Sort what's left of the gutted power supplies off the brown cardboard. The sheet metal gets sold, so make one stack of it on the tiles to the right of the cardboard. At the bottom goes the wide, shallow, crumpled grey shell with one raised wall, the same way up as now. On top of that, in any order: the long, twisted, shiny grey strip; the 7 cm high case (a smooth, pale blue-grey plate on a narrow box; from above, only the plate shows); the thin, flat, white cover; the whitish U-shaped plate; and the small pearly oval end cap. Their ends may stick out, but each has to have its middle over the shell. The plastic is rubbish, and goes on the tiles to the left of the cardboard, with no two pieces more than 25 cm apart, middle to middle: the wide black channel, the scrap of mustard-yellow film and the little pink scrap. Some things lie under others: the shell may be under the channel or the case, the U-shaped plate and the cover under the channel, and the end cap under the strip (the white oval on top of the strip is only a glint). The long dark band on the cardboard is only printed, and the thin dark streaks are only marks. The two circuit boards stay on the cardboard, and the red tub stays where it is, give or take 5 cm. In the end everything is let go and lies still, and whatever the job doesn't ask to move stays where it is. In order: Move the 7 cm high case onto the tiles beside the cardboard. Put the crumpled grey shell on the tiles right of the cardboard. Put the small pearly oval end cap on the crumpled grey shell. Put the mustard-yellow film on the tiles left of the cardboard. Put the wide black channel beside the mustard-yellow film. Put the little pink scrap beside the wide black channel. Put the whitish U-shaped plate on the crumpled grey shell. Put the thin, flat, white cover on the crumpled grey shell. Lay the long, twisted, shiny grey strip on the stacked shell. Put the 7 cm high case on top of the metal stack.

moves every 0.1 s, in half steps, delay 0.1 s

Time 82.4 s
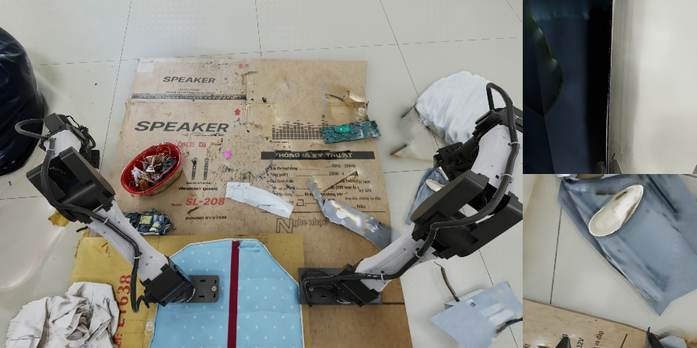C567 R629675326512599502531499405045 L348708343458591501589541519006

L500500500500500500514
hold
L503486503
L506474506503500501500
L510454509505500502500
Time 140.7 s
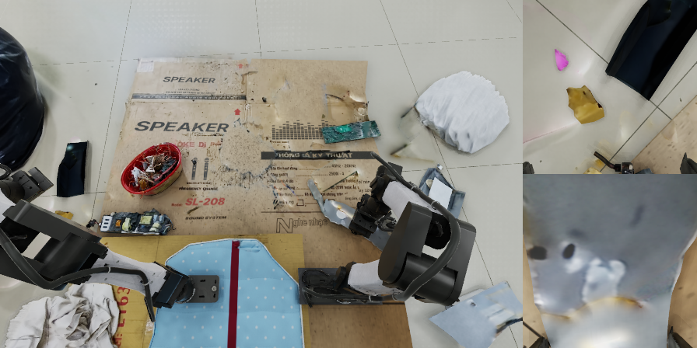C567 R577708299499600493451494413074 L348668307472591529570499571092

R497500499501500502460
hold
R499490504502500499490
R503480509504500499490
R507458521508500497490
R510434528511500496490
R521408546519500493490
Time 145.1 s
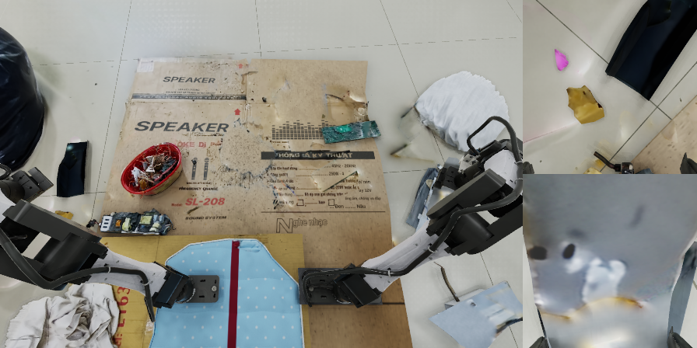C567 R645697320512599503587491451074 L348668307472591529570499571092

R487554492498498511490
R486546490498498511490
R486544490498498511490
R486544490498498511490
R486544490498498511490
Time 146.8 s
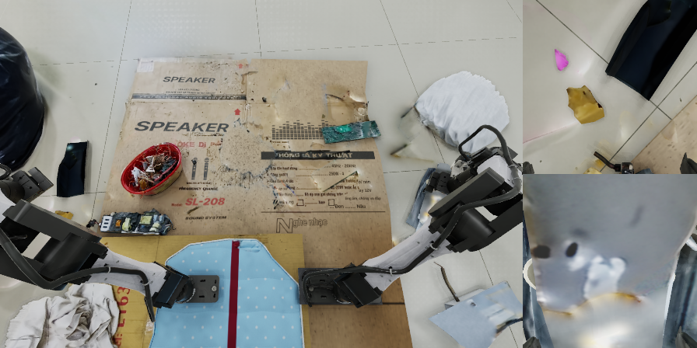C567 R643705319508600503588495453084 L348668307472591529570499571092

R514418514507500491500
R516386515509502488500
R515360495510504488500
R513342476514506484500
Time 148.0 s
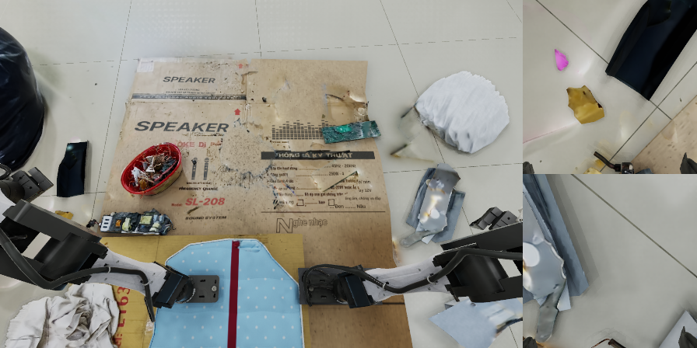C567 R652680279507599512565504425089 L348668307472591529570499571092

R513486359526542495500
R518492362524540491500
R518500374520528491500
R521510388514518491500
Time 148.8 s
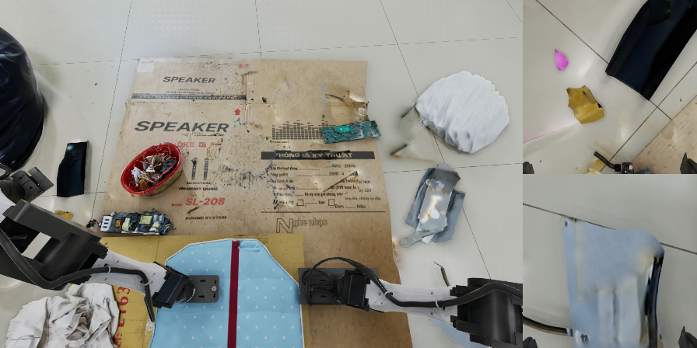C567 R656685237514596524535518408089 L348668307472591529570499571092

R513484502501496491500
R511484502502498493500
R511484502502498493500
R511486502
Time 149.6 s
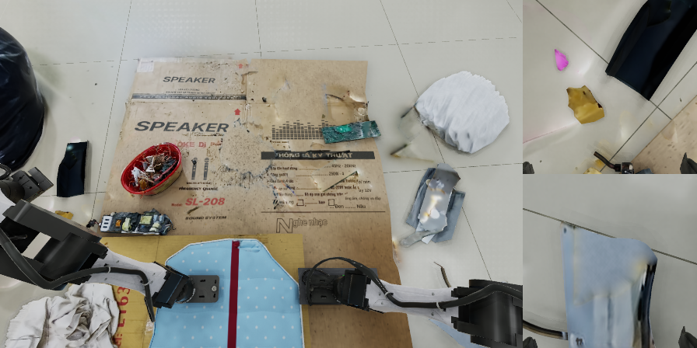C567 R658684236517595526537518409089 L348668307472591529570499571092

R502494499
R502494499
R500494500
R500494500
R500494500
R500494500
R500496500
R500494500
R500496500
R500496500
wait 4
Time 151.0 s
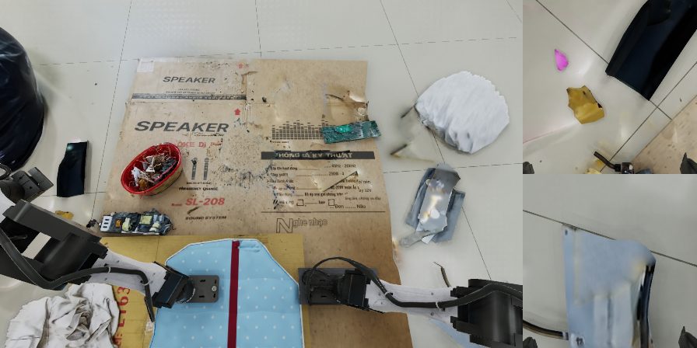C567 R658683236518595525537517409089 L348668307472591529570499571092

hold
R494516502499500504500
R489530506500500506500
R489546506501500508500
R484562510502500510500
R483572512502500512500
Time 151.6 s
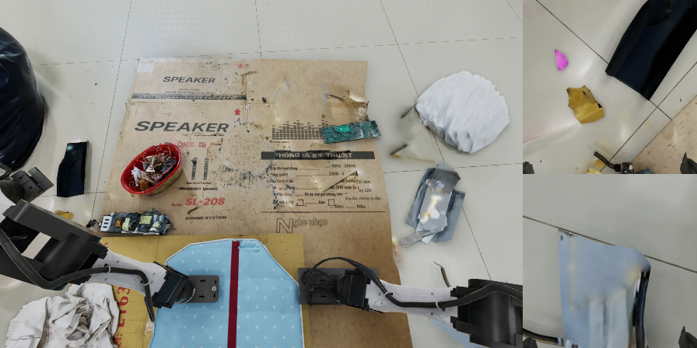C567 R660684236521595525538516409089 L348668307472591529570499571092

R481578513503500514500
R479572518503500514500
R477570523504500516500
R474564528504502516500
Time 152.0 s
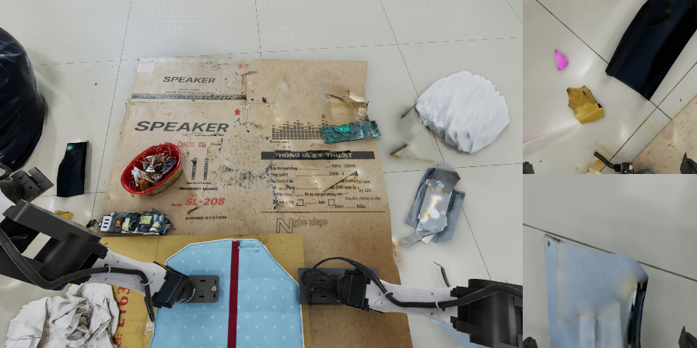C567 R661689236523594524538514409089 L348668307472591529570499571092

R478556533503500514500
R477548530503500514500
R478542523503500514500
R480538516503502514500
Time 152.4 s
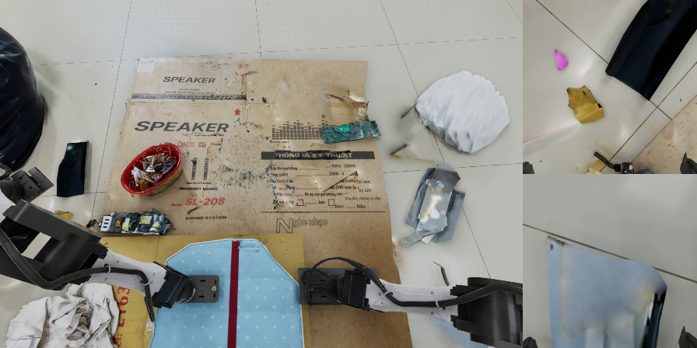C567 R660692238523594524539514409089 L348668307472591529570499571092

R479536514502502512500
R479536514500502513500
R479534514501500515500
R483528512500500511500
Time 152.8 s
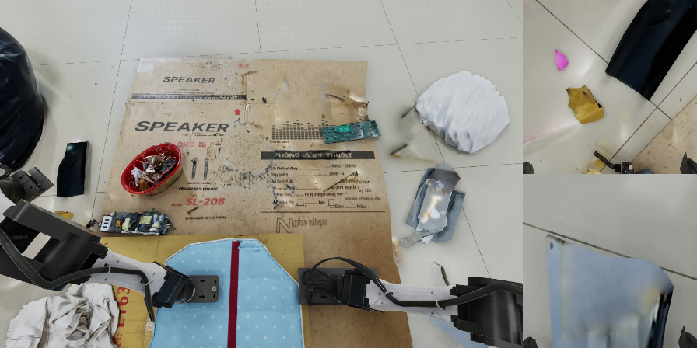C567 R660693239522594525538515409089 L348668307472591529570499571092

R487524505502500510500
R488522502501500508500
R493514498
R496506499
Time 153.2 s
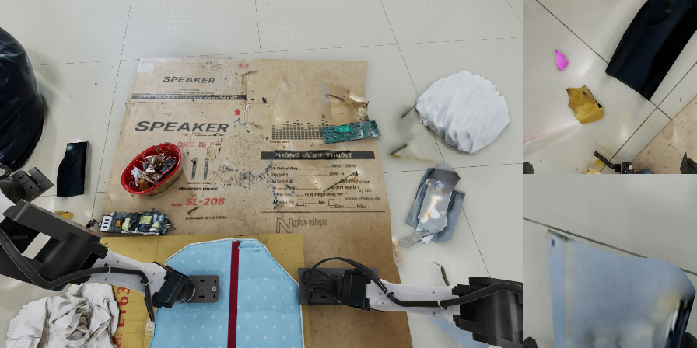C567 R658696240519595525537517409089 L348668307472591529570499571092

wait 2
R493506505499500503500
R488510509
R489518510497502503500
R495518510496502499500
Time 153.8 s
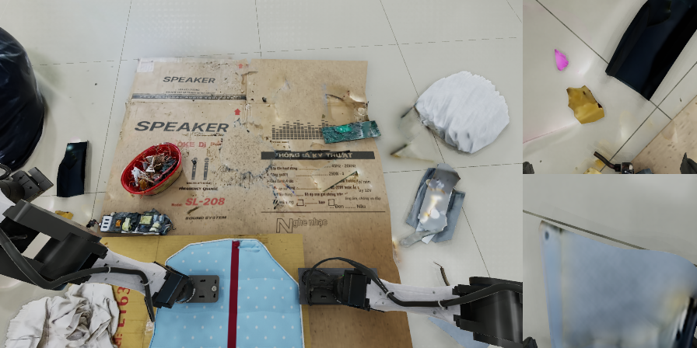C567 R656698241516596525537517409089 L348668307472591529570499571092

R505516507494500496500
R506516506492500495500
R511508502494500494500
R515500501495500493500
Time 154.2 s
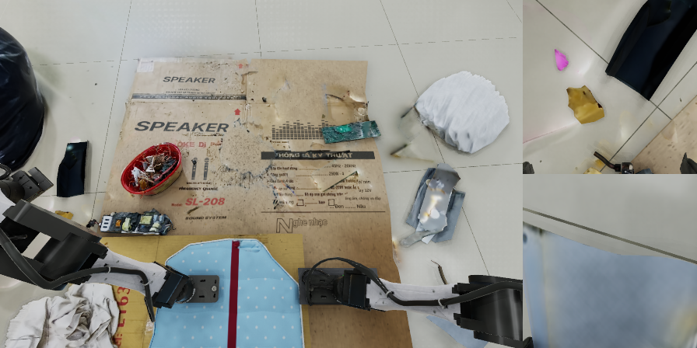C567 R656701242516596522537514408089 L348668307472591529570499571092

R515496499497500492500
R511496500500500494500
R511496494498500494460
R514496491498500494460
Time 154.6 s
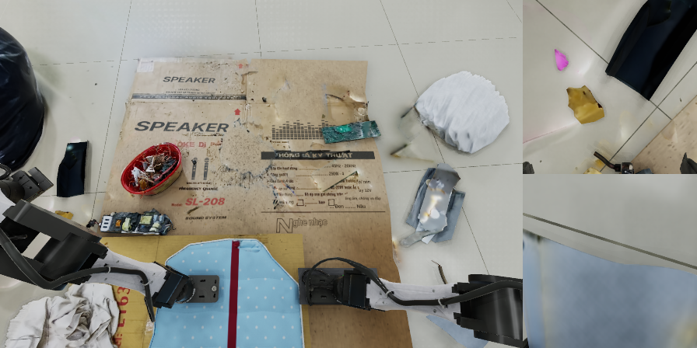C567 R657702242518596521537513408087 L348668307472591529570499571092

R512496491499500496460
R512494491499500496460
R518478491499500492460
R524460489498500490490
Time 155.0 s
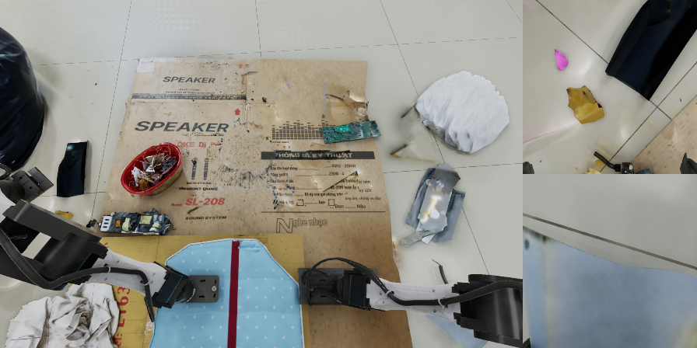C567 R657702242518596521537513408086 L348668307472591529570499571092

R526436489498500488490
R532412488496500484490
R531388485497500480490
R525368482496500478490
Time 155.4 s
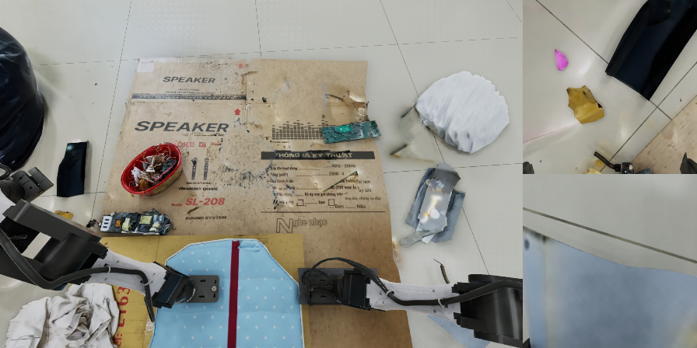C567 R656698242514597521536515408086 L348668307472591529570499571092

R514372484497500480490
R505384485496500484490
R505414485497500486490
R516436486496498484490
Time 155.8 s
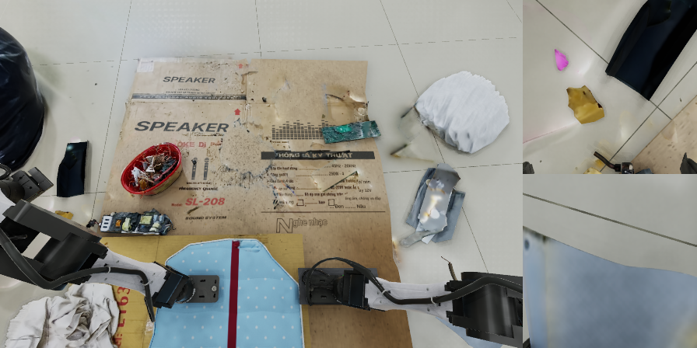C567 R653687242513597522536516408086 L348668307472591529570499571092

R522446484497498480490
R524448483497500480490
R522448484498500482490
R521448486498500482490
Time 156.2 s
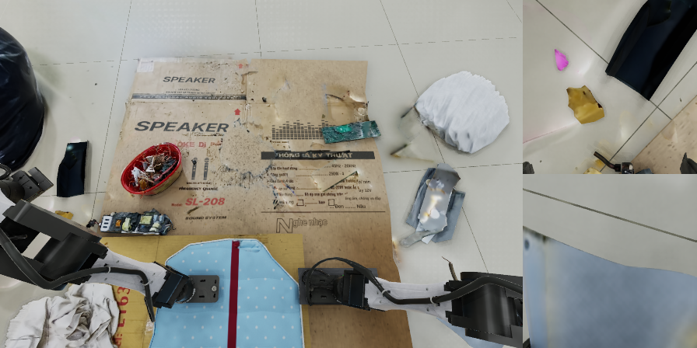C567 R653686242512597522536516408086 L348668307472591529570499571092

R519452489498498484490
R513468495498498488490
R506486500
hold
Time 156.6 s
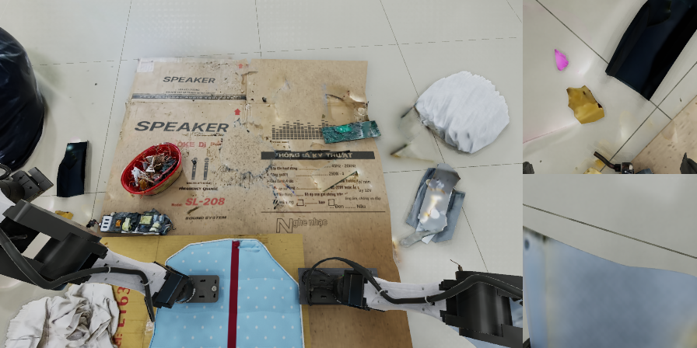C567 R656680240520596520538511408086 L348668307472591529570499571092

R499504503
R499504503
R499504503
R499504503
R499504503
R499504503
R498504501
R498504501
R498504501
R496498523500498500490
R494490547500494500490
R487486581500488500490
R484482614500482500490
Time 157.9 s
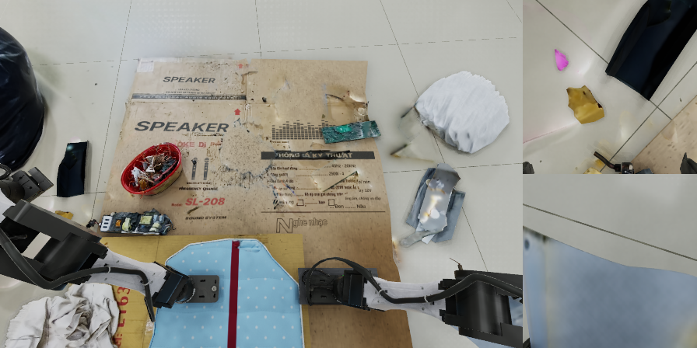C567 R656679243520596521540511409086 L348668307472591529570499571092

R479484629499478498490
R476490628497476499490
R477496623497474499490
R480498620497472497490
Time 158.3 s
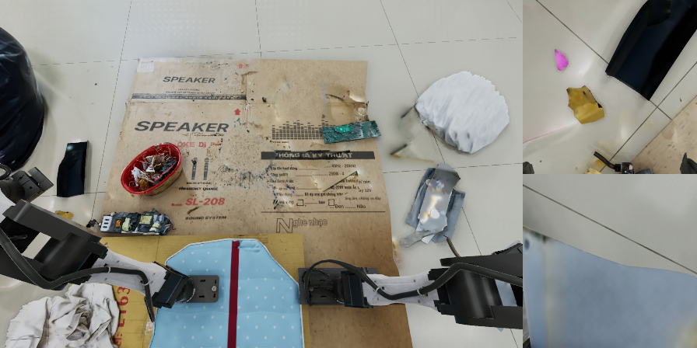C567 R654676265518595524555511417086 L348668307472591529570499571092

R481502618496470495490
R485504618495470493490
R490508619495470493490
R495514621495470493490
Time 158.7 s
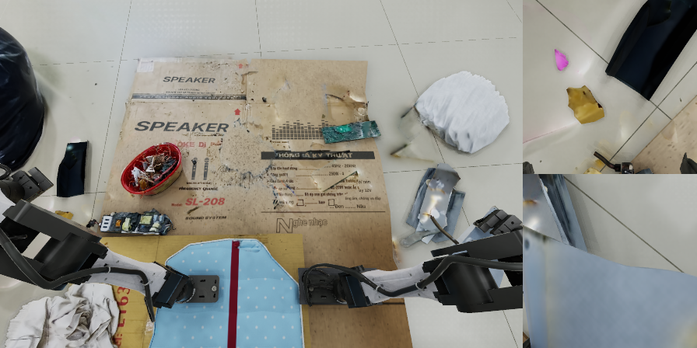C567 R650675286514595528570510430086 L348668307472591529570499571092

R502520623497472492490
R502532623496474495490
R498540618495482498490
R500542617495488498490
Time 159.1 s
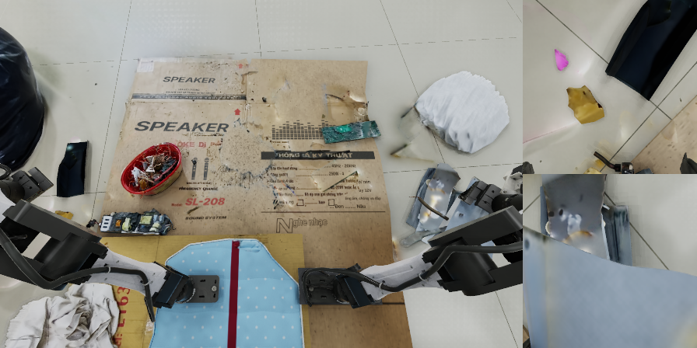C567 R647677306512594531583507444086 L348668307472591529570499571092

R499552590496496499490
R499562562494502500490
R501576527492506503490
R500588506491506503490
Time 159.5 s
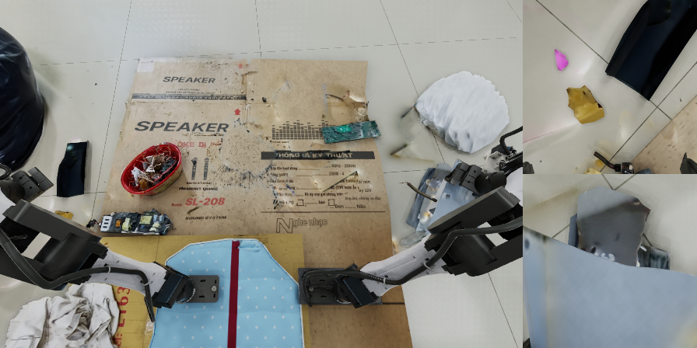C567 R647682321511594532586506450086 L348668307472591529570499571092

R500586500492506503490
R503580503494504502490
R501558504494504502490
R496544499494504502490
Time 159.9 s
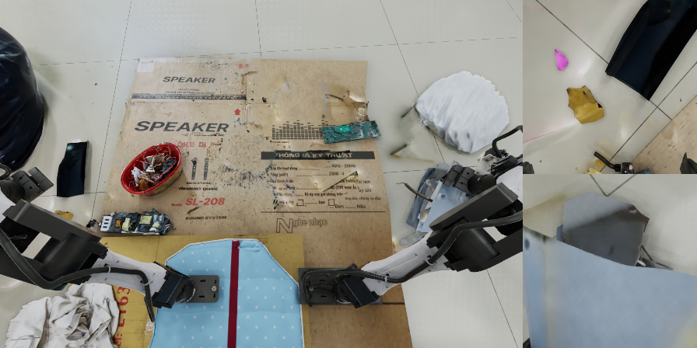C567 R649689323514593533586505449086 L348668307472591529570499571092

R492538496493504505490
R492536496493504505490
R492534496492502503490
R492534496492502503490
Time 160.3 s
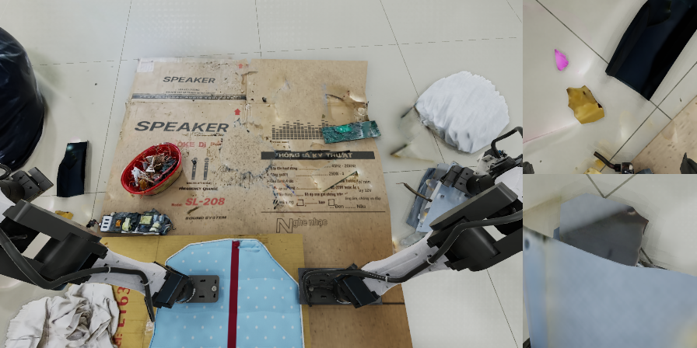C567 R649691323515593533585505448086 L348668307472591529570499571092

R492532496493502505490
R493522498495502504490
R497510499
hold
